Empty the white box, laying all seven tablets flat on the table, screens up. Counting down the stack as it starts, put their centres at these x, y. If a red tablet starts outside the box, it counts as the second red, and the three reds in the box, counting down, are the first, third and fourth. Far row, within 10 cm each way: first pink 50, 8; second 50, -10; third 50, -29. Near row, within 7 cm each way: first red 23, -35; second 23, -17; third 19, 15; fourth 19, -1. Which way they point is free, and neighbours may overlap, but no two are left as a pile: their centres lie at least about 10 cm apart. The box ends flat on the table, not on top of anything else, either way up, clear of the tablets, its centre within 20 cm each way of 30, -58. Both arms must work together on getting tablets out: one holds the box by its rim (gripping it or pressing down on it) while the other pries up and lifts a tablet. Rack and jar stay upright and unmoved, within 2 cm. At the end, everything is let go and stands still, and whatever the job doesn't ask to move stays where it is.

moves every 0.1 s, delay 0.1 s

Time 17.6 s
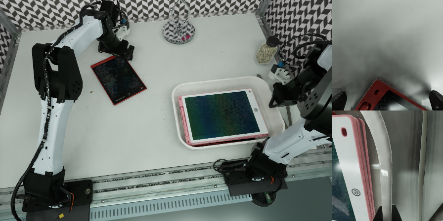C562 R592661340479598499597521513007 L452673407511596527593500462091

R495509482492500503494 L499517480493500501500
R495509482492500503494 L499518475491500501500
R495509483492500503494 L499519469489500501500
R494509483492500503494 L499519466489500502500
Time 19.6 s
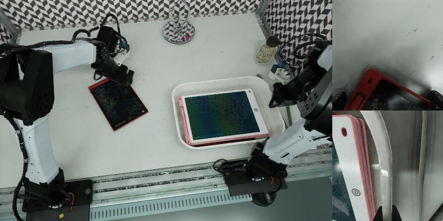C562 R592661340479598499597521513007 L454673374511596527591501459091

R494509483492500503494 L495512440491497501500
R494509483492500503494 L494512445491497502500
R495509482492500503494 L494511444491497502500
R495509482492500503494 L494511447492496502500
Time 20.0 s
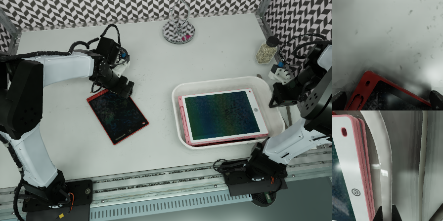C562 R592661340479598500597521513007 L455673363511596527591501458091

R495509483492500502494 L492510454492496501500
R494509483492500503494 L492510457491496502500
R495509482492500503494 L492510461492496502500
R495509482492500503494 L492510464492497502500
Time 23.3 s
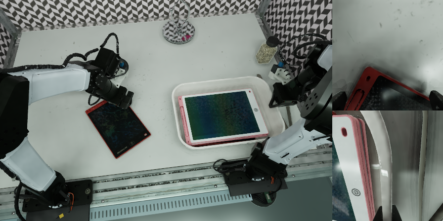C562 R592661340478598500597521513007 L455672353511596526592500461091

R495509482492500502494
R495509482492500502494 L503486500499497499492
R495509482492500503494 L506472499497495498492
R495509482492500503494 L519455495495491497490
R495509482492500502494 L530446490493489496493
R494509483492500502494 L542451478490488496491
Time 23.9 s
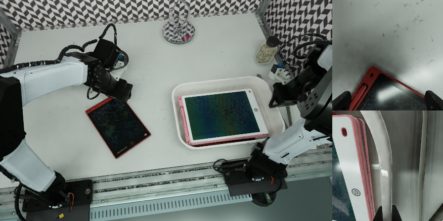C562 R592661340478598500597521513007 L458662355513595528594497467080

R495509482492500502494 L546462468486487497494
R495509482492500502494 L541478465485486499491
R495509482492500502494 L535489467485487500494
R495509483492500502494 L531500471485487502500
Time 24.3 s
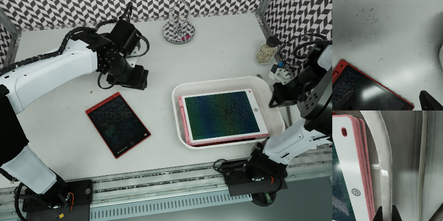C562 R592661340478598500597521513007 L477643350519595526597487477067

R495509483492500502494 L518508478487490503500
R495509482492500502494 L521507480489491503494
R495509482492500503494 L526505480490491502494
R495509482492500502494 L536503480490491502500
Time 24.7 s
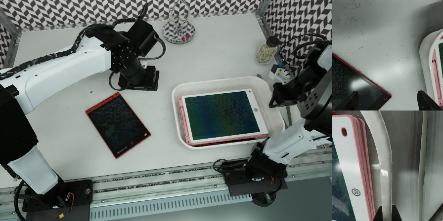C562 R592661340478598500597521513007 L486642345518596519598484487062

R495509482492500502494 L527506483492493502500
R495509482492500502494 L524509483491493503500
R495509483492500502494 L525510481491492503500
R495509482492500502494 L535509481491491502500
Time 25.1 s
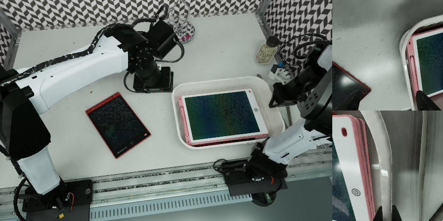C562 R592661340478598500597521513007 L496640341520597516598481494062

R495509482492500502494 L527510482492493502500
R495509483492500502494 L525513482491493503500
R495509482492500502494 L521515484491492503500
R495509482492500502494 L524515486492492503500
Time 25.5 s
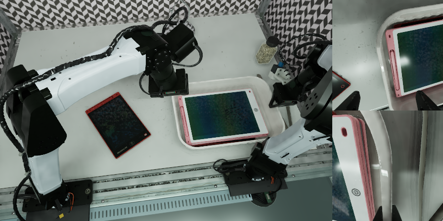C562 R592661340478598500597521513007 L507639338522597513597478501062

R495509483492500502494 L521516484492494503500
R495509482492500502494 L518515485493495504500
R495509482492500502494 L510515489494496504500
R495509482492500502494 L508515491495496504500
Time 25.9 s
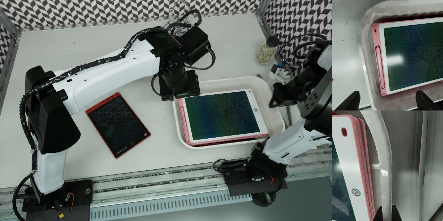C562 R592661340478598500597521513007 L514639335523597510597476507062

R495509482492500502494 L506517491495497504500
R495509482492500502494 L508516491495498504500
R495509483492500502494 L509517491495498504500
R495509482492500502494 L509517491495498504500
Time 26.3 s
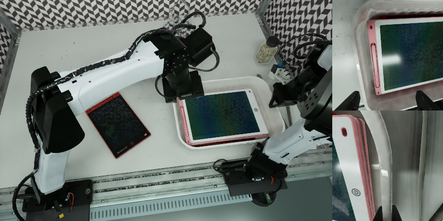C562 R592661340478598500597521513007 L516640334524597510596475511062

R495509482492500502494 L508517491495498504500
R495509483492500502494 L506517491495499505500
R495509483492500502494 L503516493496499505500
R495509482492500502494 L501515493497500505500
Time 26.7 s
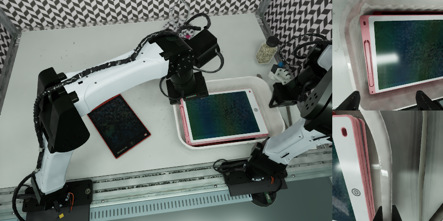C562 R592661340478598500597521513007 L519640333525597508596474514062

R495509482492500502494 L499515494497501505500
R495509482492500502494 L499515494497501505500
R495509483492500502494 L499515494497501505500
R495509482492500502494 L499515494497501505500
R495509482492500502494 L499515494497501505500
R495509482492500502494 L499515494497501505500
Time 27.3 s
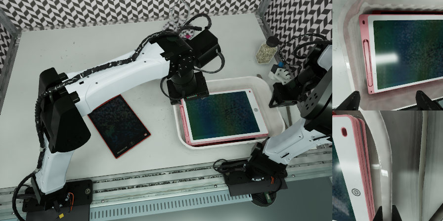C562 R592661340478598500597521513007 L519641333524597508596475514062

R495509483492500502494 L499514495497501505500
R495509482492500502494 L499510496498501504500
R495509483492500502494 L499503498
R495509482492500502494 L500499500
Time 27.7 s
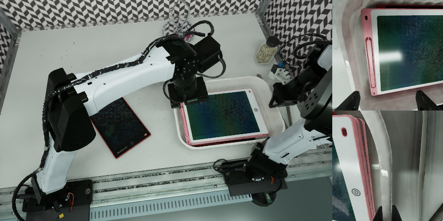C562 R592661340478598500597521513007 L519645332520598505597480514062

R495509482492500502494 L500498500
R495509482492500502494
R495509482492500502494
R495509483492500502494
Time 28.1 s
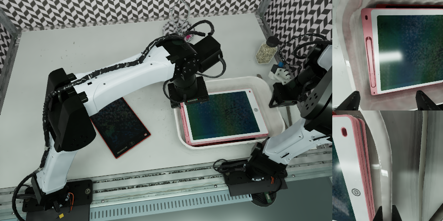C562 R592661340478598500597521513007 L519644332520598505597479514062

R495509483492500502494 L502512498499500504500
R495509482492500502494 L505524497498500508500
R495509482492500502494 L507535496496500511500
R495509482492500502494 L505541495496500514500
R495509482492500502494 L498533497497500513500
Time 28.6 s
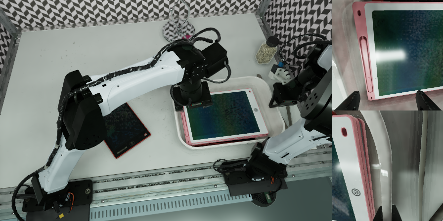C562 R592661340478598500597521513007 L522653330513599501598487513062

R495509483492500502494 L493524499499499511500
R495509482492500502494 L490516501501499509500
R495509482492500502494 L491514503501499508500
R495509482492500502494 L492517503501499508500
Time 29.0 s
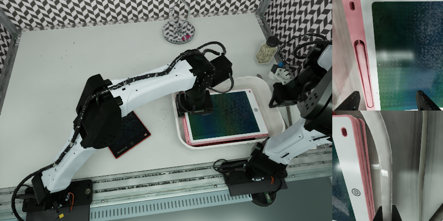C562 R592661340478598500597521513007 L522660330506600499599495514062

R495509482492500502494 L493521502501499509500
R495509482492500502494 L493519501500500505500
R495509482492500502494 L494515500500500501500
R495509482492500502494 L494511500500500498500
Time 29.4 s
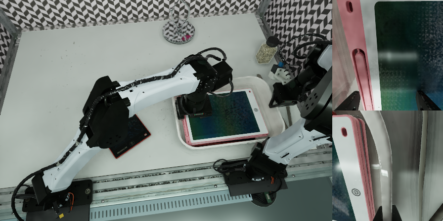C562 R592661340478598500597521513007 L521665330501600498599499514061

R495509482492500502494 L493514499499500497500
R495509482492500502494 L499514499499500497500
R495509483492500502494 L504514499499500497500
R495509483492500502494 L509515499498501497500
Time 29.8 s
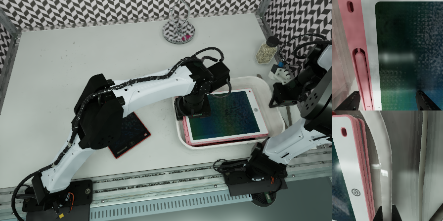C562 R592661340478598500597521513007 L521664330505600501599495514061

R495509482492500502494 L511515501498500496500
R495509482492500502494 L516514502499501494500
R495509483492500502494 L521514502499501493500
R495509483492500502494 L526514502499504492512
R495509482492500502494 L529514501500507492512
R495509482492500502494 L528515499500509493521
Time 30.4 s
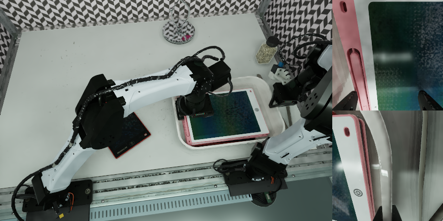C562 R592661340478598500597521513007 L524664330508600501599492513070

R495509482492500502494 L527515497500512494515
R495509482492500502494 L526514498501511494507
R495509482492500502494 L523514499501509494500
R495509482492500502494 L521513499501507494500
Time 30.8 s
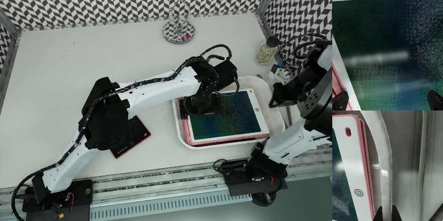C562 R592661340478598500597521513007 L530663330514599502599486506087

R495509483492500502494 L518514500500506495500
R495509482492500502494 L518513500500505495500
R495509482492500502494 L518512501501505495500
R495509483492500502494 L518512500501505495500
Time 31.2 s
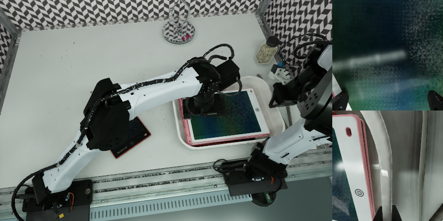C562 R592661340478598500597521513007 L533663330517599502598483503087

R495509482492500502494 L518510501501505494500
R495509482492500502494 L517510501501505495500
R495509482492500502494 L514511501501504496500
R495509483492500502494 L511511501501504497500
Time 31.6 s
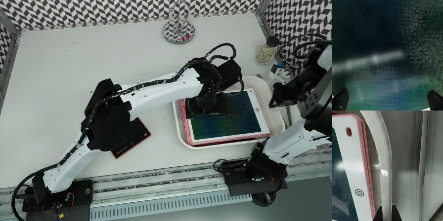C562 R592661340478598500597521513007 L535662330520598503598480501087

R495509482492500502494 L509512500500503498500
R495509482492500502494 L508512500500503498500
R495509483492500502494 L508512500500503498500
R495509482492500502494 L508512500500503498500
R495509482492500502494 L508512500500503499500
R495509482492500502494 L507512500500503499500
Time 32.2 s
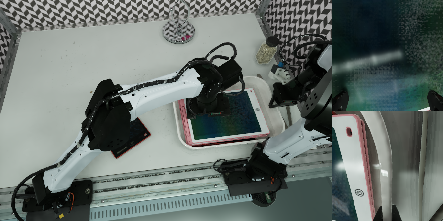C562 R592661340478598500597521513007 L536662330522598503598478500087

R495509482492500502494 L507512500
R495509482492500502494 L505512500
R495509482492500502494 L505512500
R495509482492500502494 L496502499500501500500
R495509483492500502494 L488492498500500500500
R495509483492500502494 L487477498500498500493
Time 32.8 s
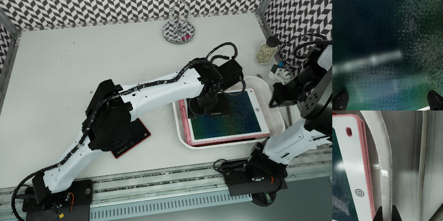C562 R592661340478598500597521513007 L537662330523597503597477499087

R495509482492500502494 L486462499499497501493
R495509482492500502494 L481441502500494501479
R495509482492500502494 L478424505501490500483
R495509482492500502494 L470443504500490501487
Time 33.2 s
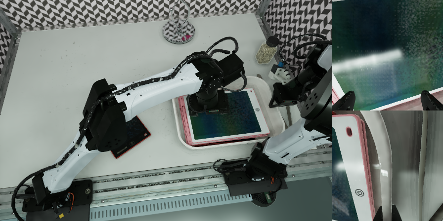C562 R592661340478598500597521513007 L536651330524597504597476501064

R495509482492500502494 L465464501498491503495
R495509482492500502494 L463483502498492505500
R495509482492500502494 L470486505499492503500
R495509482492500502494 L477483505501494501500
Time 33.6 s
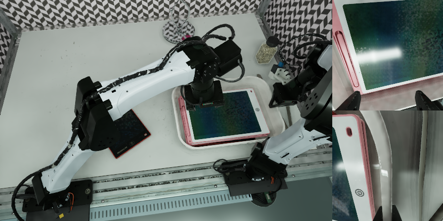C562 R592661340478598500597521513007 L528646329520598502598480508060

R495509482492500502494 L483480505502495499500
R495509482492500502494 L486480506503496498500
R495509482492500502494 L486482507503495497500
R495509482492500502494 L485484507503495497500
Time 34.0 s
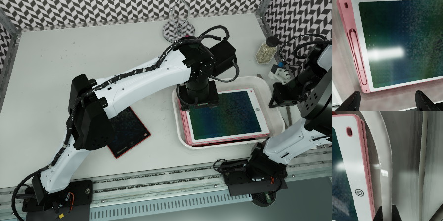C562 R592661340478598500597521513007 L526646329518598501598482510060

R495509482492500502494 L486484508504495497500
R495509482492500502494 L490482508504496497500
R495509482492500502494 L493480508504497497500
R495509483492500502494 L494481507504497497500
